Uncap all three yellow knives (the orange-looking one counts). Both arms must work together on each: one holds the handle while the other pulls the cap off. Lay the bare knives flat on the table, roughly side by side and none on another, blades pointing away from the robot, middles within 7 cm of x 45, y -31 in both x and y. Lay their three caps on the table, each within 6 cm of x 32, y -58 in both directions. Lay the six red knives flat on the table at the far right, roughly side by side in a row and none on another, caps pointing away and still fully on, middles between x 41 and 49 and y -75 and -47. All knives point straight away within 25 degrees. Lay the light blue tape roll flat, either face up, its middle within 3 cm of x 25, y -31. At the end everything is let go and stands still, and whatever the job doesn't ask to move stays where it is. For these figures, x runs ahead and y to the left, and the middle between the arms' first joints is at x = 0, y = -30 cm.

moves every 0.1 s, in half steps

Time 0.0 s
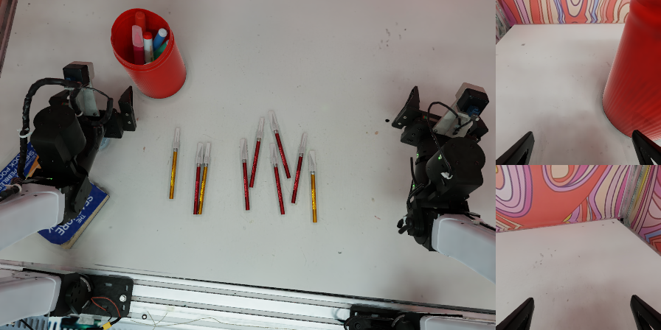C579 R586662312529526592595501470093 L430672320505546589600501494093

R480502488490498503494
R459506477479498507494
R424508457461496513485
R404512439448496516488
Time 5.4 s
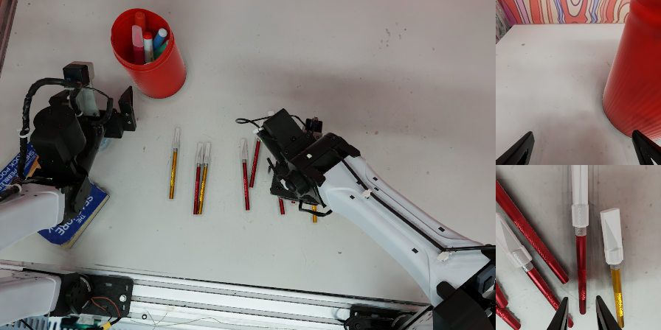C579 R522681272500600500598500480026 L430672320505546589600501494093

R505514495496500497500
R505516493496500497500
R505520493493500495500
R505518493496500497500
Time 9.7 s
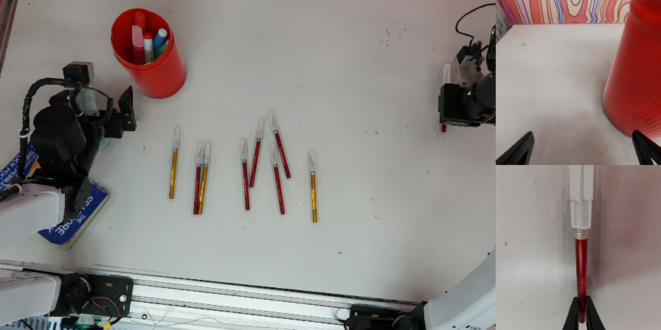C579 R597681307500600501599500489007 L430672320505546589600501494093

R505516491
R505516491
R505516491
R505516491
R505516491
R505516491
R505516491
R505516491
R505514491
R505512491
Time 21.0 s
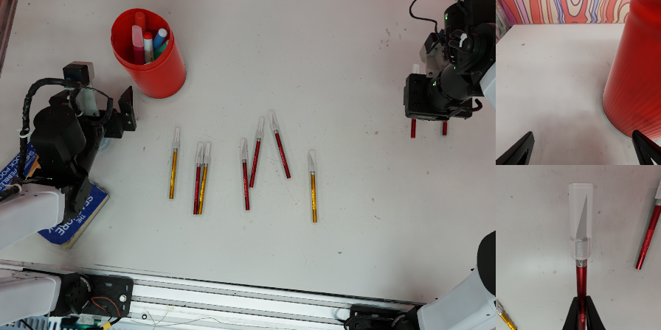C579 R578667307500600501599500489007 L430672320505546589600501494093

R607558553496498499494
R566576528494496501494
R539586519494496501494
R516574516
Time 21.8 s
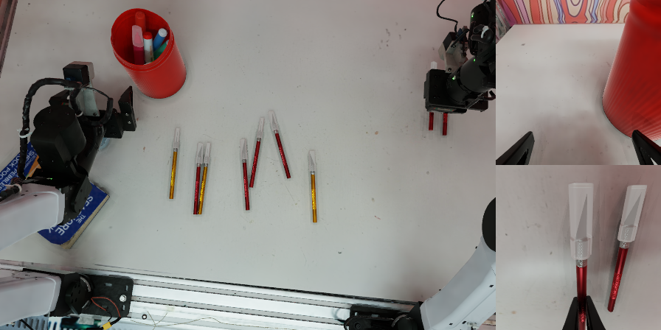C579 R590678312500600500599500488007 L430672320505546589600501494093

R502532504
R502532502
R504532500
R504532500
R504532500
R502532500
R502532500
R502532500
R504532500
R504532500
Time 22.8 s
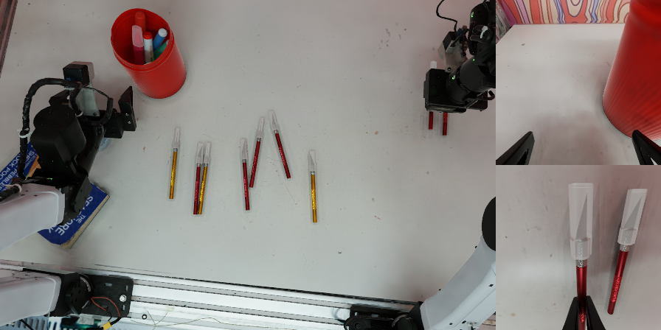C579 R590679313500600500599500489007 L430672320505546589600501494093

R502530498
R502520498
R502506500
R502500504
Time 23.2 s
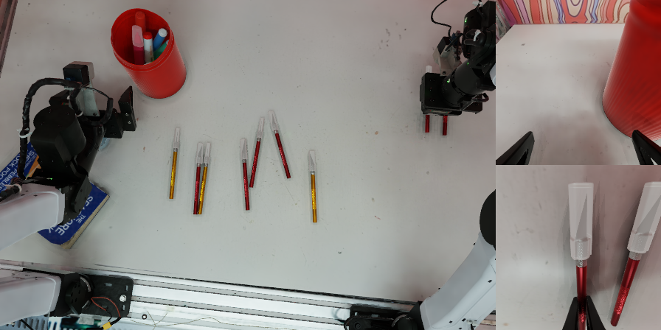C579 R590682312500600498599500490007 L430672320505546589600501494093

hold
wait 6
R502498502502500500515
R502498502502500500515
R502498502502500500512
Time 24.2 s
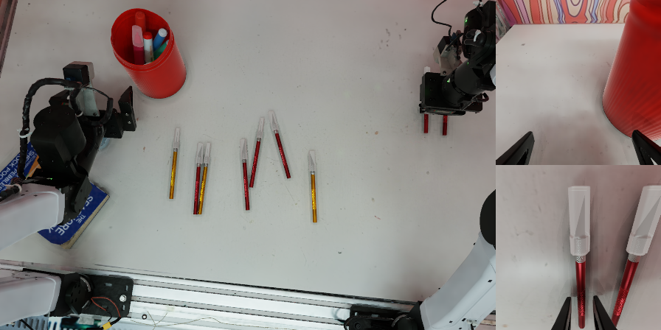C579 R590682313500600499599500490020 L430672320505546589600501494093

hold
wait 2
R500478498
R498458496
R474432489500496500500
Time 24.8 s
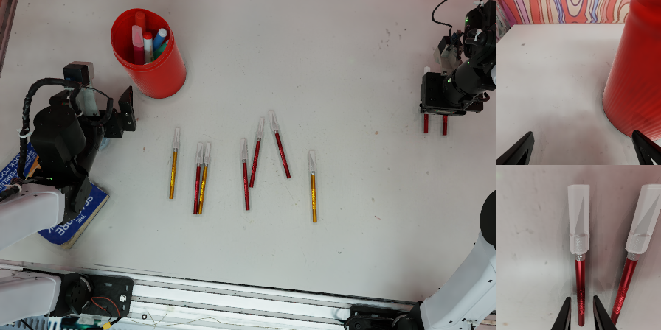C579 R590681312500600498599500490020 L430672320505546589600501494093

R452410486502492500500
R408412473504488501500
R371414465508484501500
R348434456508482501500
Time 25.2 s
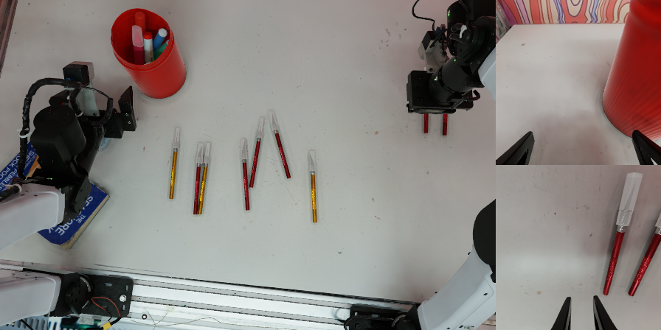C579 R577673309500600499600500499020 L430672320505546589600501494093

R347458448504484501500
R353476450504488503500
R357482455506490503500
R356478459510492503500
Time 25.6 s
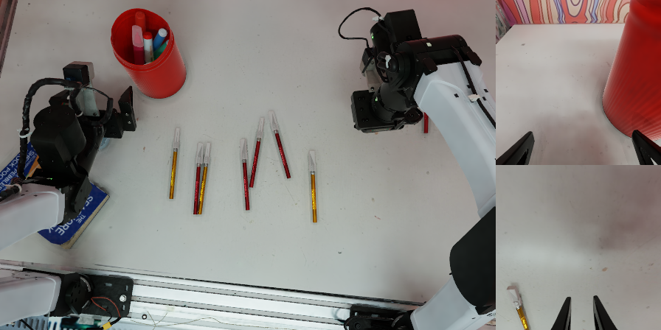C579 R552672300501600497599500512020 L430672320505546589600501494093

R354474463513492504500
R357480465513492504505
R363490464511492507505
R381504466509494507500
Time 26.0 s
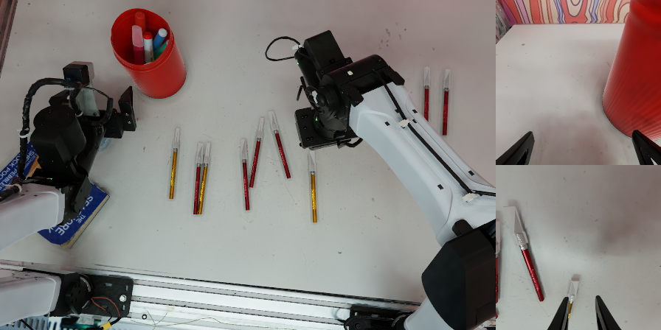C579 R529671294500600501598500522025 L430672320505546589600501494093

R396520470507496505500
R421530477504500503500
R436536484502500504500
R462530488
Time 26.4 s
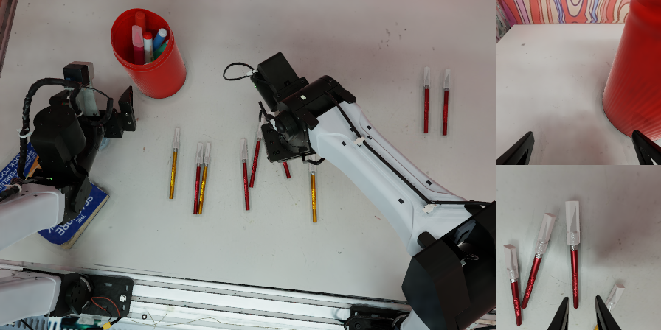C579 R517675291498600503597501526025 L430672320505546589600501494093

R479516494
R488506497
R489502495
R491502495
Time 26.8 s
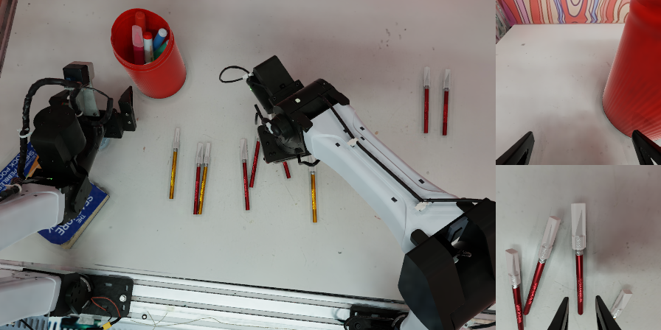C579 R516676291498600504597501525025 L430672320505546589600501494093

R493502493
R493502493
R493502493
R493502493
R493502493
R493502493
R493502493
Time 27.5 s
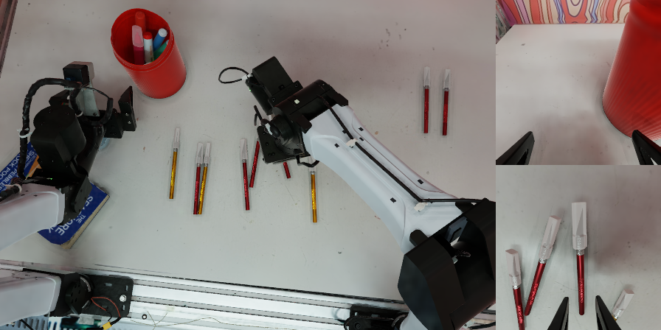C579 R516677290498600504597501524025 L430672320505546589600501494093

R496500497
hold
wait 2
R500506498498500498500
R502510498
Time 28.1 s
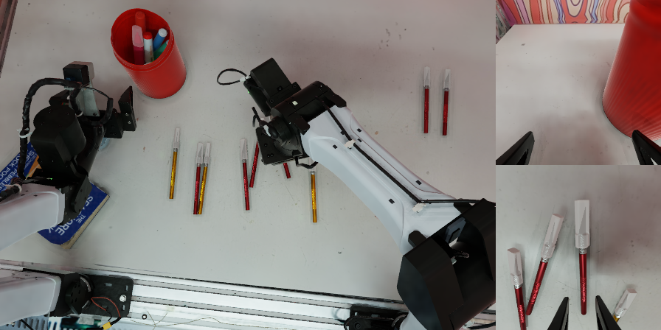C579 R515677290498600504597501524025 L430672320505546589600501494093

R502514498
R501518496496500497500
R503520496496500497500
R503520496496500497500
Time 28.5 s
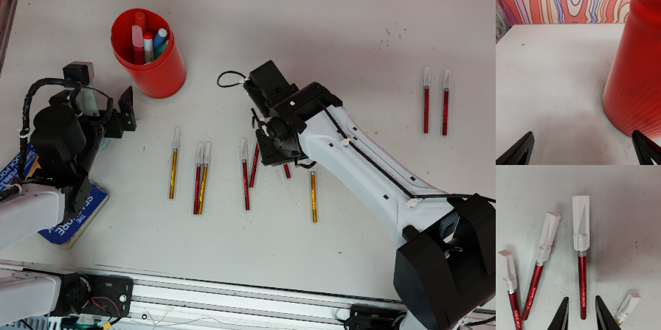C579 R516679290499600502597501524025 L430672320505546589600501494093

R501518496496500497500
R501518496496500497500
R501518496496500497500
R501518496496498497500
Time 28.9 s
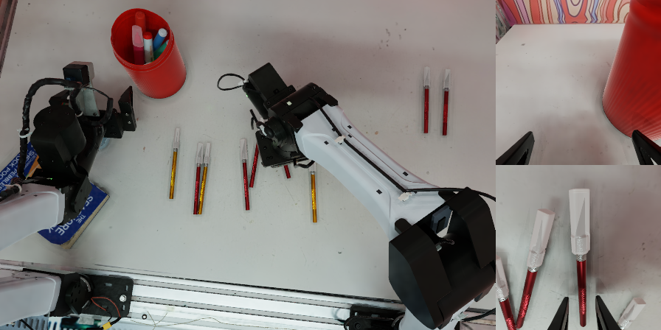C579 R516682289500600500597500524025 L430672320505546589600501494093

R501518496496498497500
R501518496496498497500
R501518496494498497500
R503518496494498497500
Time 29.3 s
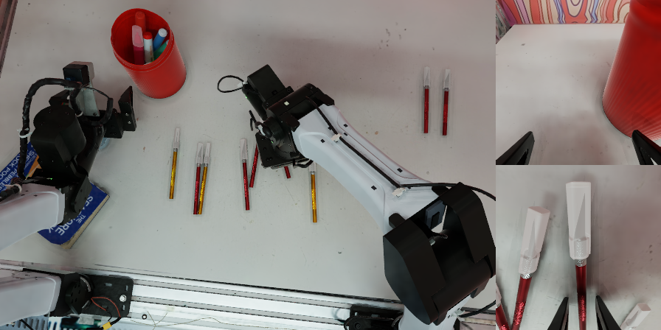C579 R516684289501600498597499524025 L430672320505546589600501494093

R500500500500500500500
hold
R500498500
R502496500
R502494500
R502494500
R502494500
R502492500
R502490500
R502490500500500500475
R502490500500500500475
R502490500500500500491
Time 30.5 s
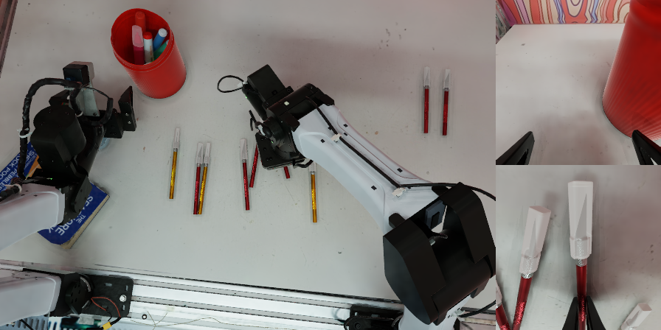C579 R516684288501600498597499524007 L430672320505546589600501494093

R502490500500500500494
R502490500500500500494
R500490500500500500494
R502468502
R502446502
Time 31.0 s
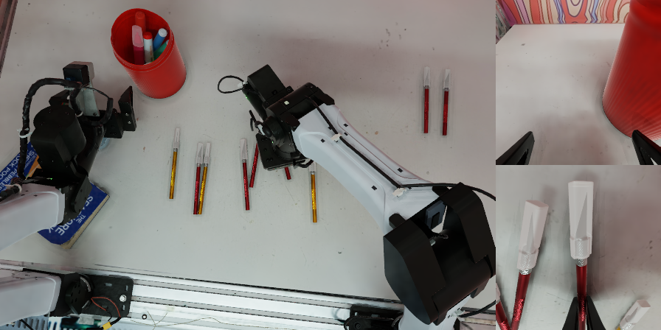C579 R516683288502600496597499524007 L430672320505546589600501494093

R530422516502506502494
R560406527504510501494
R606414541504516501494
R640432553504518501494
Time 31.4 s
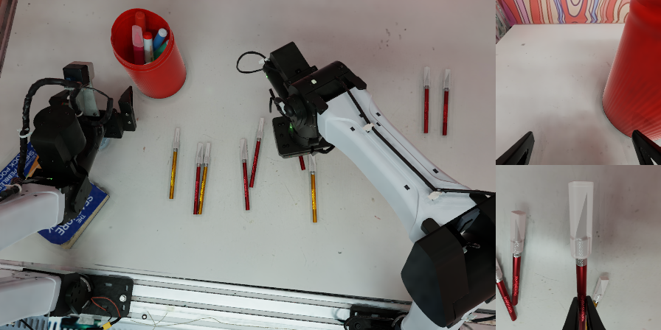C579 R526673292501600497599499516007 L430672320505546589600501494093

R654458556504518501494
R654476556504514500494
R648482556504510500494
R646480559506510501494
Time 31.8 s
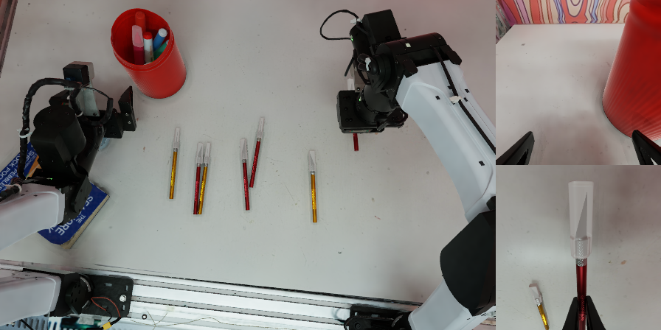C579 R552669301500600497600500502007 L430672320505546589600501494093

R647488563506510499494
R646504559502510500494
R625536547498508498494
R605558537496506499494
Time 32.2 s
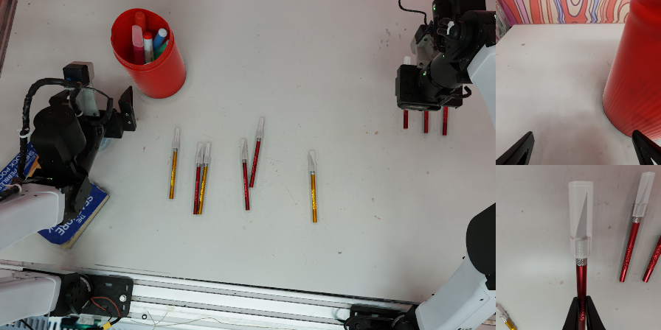C579 R575670310499600499600501491007 L430672320505546589600501494093

R565568524498502498494
R537570524502500498494
R517556520
R512550513
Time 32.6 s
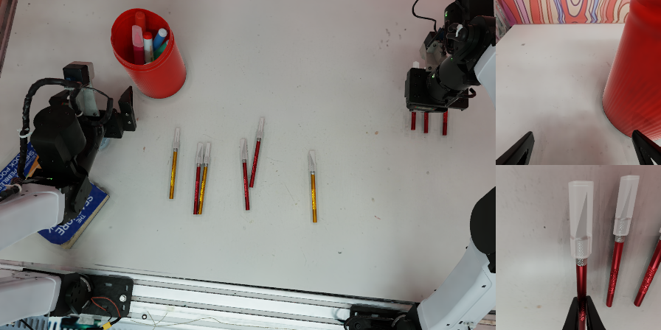C579 R581678312499600498599501488007 L430672320505546589600501494093

R509538509
R507528509
R507520507
R507518505
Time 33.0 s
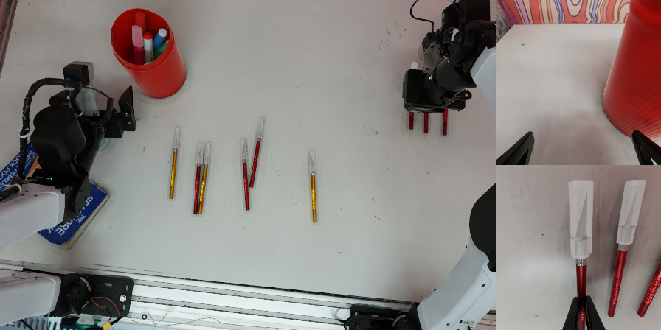C579 R581680313499600499599501489007 L430672320505546589600501494093

R508518503
R508520501
R508520501
R506518501
R506518501
R506518499
R508520499
R508518499
R506518499
R506518499
R506518499
R508518499
R508520499
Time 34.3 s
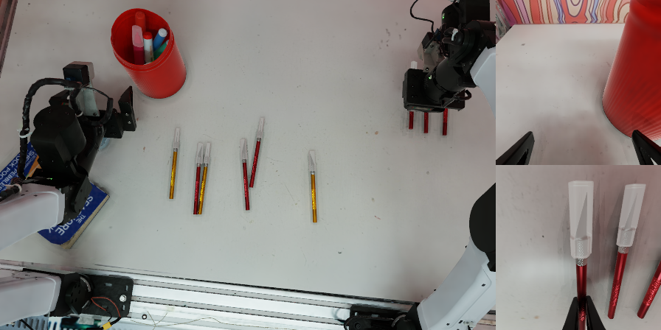C579 R581680313499600500599501489007 L430672320505546589600501494093

R506518499
R506516499
R506514499
R506512499
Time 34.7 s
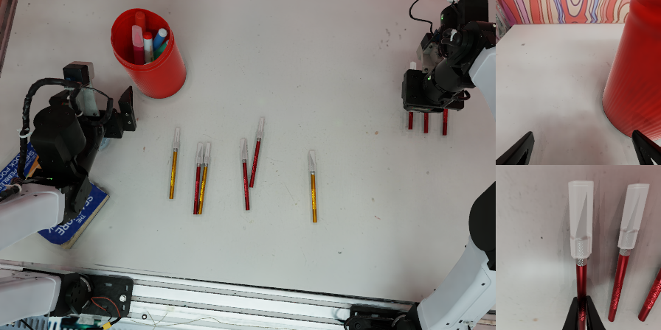C579 R581681313500600499599500489007 L430672320505546589600501494093

R506512499
R504506500
R504504500
R504502500
R504502500
R504502500
R504502500
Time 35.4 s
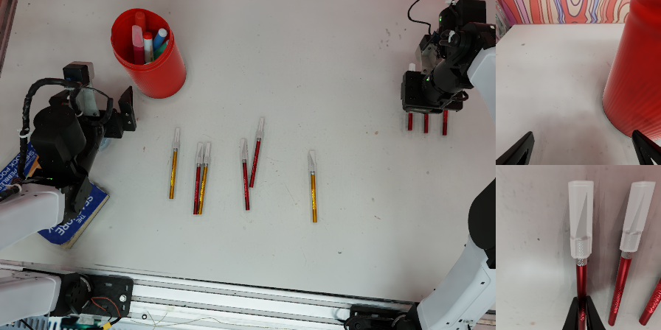C579 R581682313500600499599500490007 L430672320505546589600501494093

R504502501500500500515
R504502500500502500515
R504502501500502500512
R504502500
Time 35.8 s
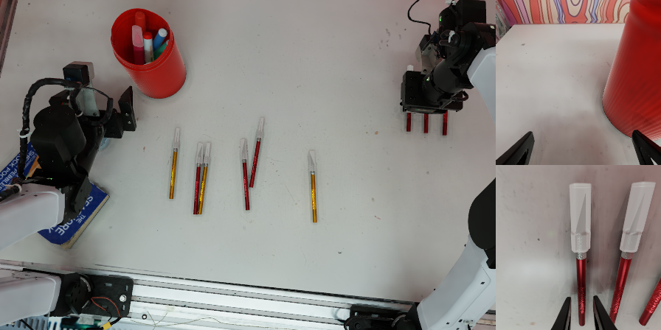C579 R581682313500600499600500490020 L430672320505546589600501494093

R504502500
R504502500
R502480500
R502460500
R476434487500500500500
R453412476502498502500
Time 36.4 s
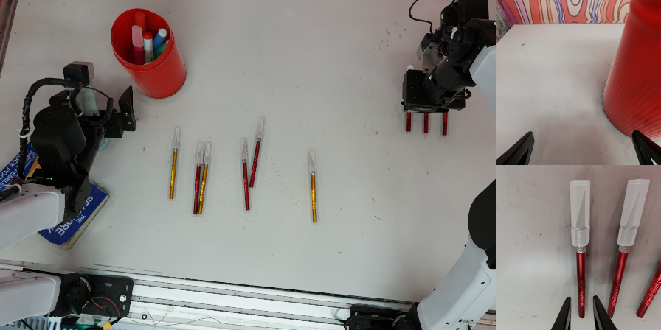C579 R580680312500600497600500490020 L430672320505546589600501494093

R412416452504496501500
R375418437508494501500
R356438423506494503500
R356458425506496503500
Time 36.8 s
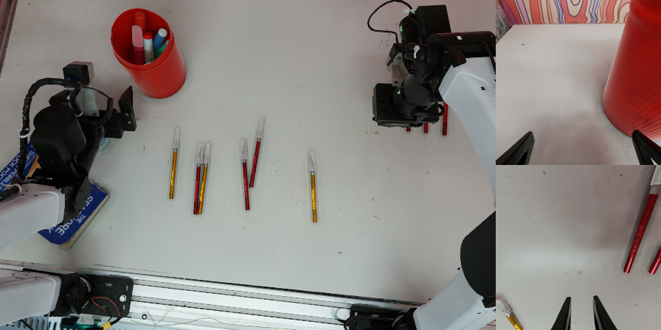C579 R561672301500600497600500498020 L430672320505546589600501494093

R363474432509502505500
R365478436511504505500
R361474438513504506500
R360470441513504508500
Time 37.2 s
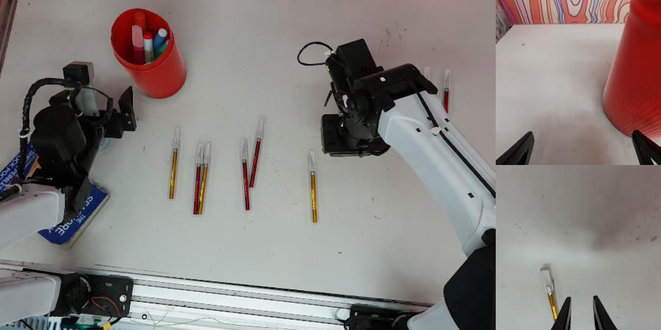C579 R539672289501600497600499504021 L430672320505546589600501494093

R358472439511504509500
R359474437511506509500
R363482436509506509505
R367490436507508509505
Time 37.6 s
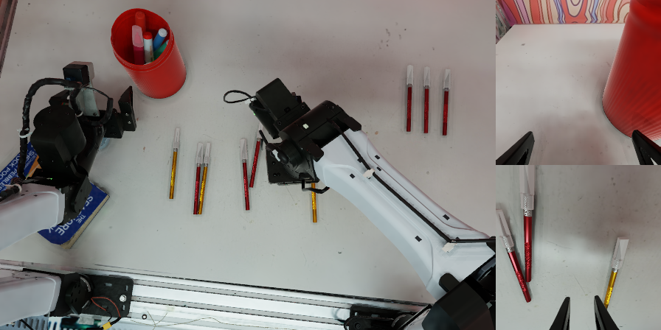C579 R516671277500600500600500508024 L430672320505546589600501494093

R383504446507508509500
R394520455505508509500
R414530472505508507500
R431530480505508507500
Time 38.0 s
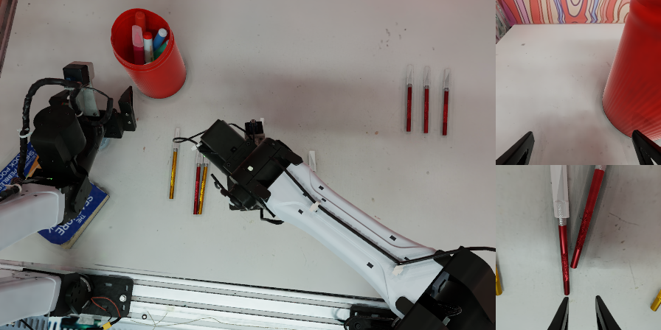C579 R502676268499600501600501509025 L430672320505546589600501494093

R453514494505508507500
R472500501505506507500
R484494504503506506500
R488494503
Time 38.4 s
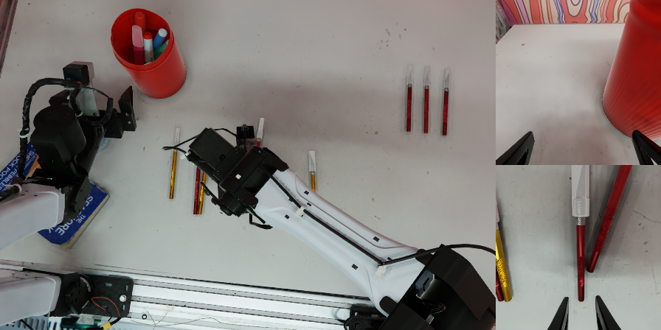C579 R498677268497600502600503507025 L430672320505546589600501494093

R490494501
R490494501
R490494501
R490494501
R490494501
R490494501
R490494501
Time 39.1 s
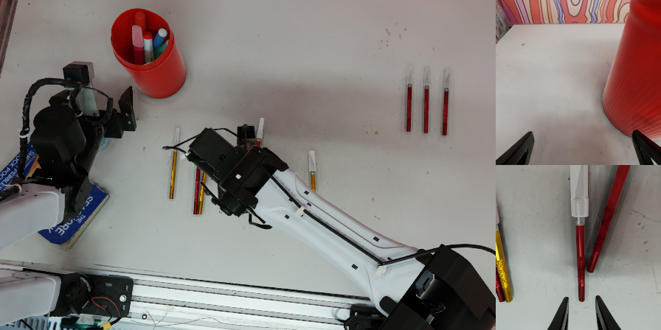C579 R498677268497600502600503506025 L430672320505546589600501494093

R490494501
R492494501
R492494501
R492494501
R492494501
R492494501
R492494503
R492494503
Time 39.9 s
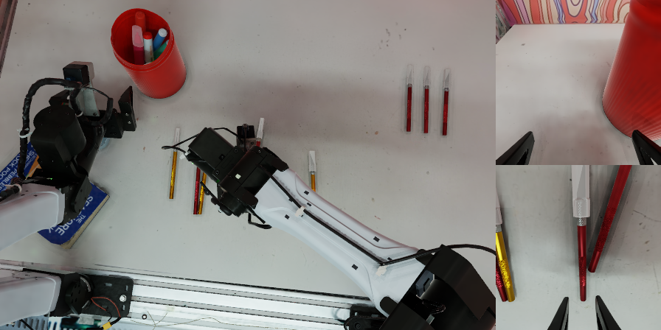C579 R498677268496600502600504506025 L430672320505546589600501494093

R494496501
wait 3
R500504498500500498500
R500510498
R502514498498500496500
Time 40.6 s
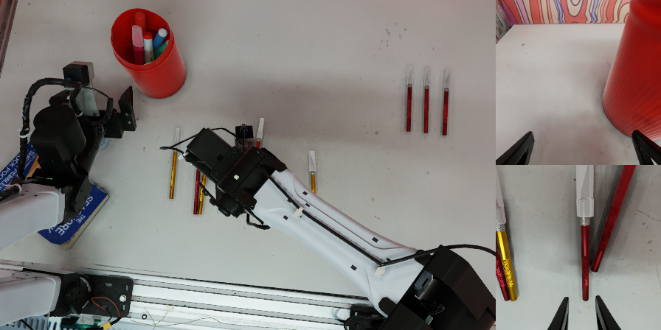C579 R497677268496600502600504506025 L430672320505546589600501494093

R504518500497500494500
R506520497495500495500
R506516497497500494500
R506514497498500496500
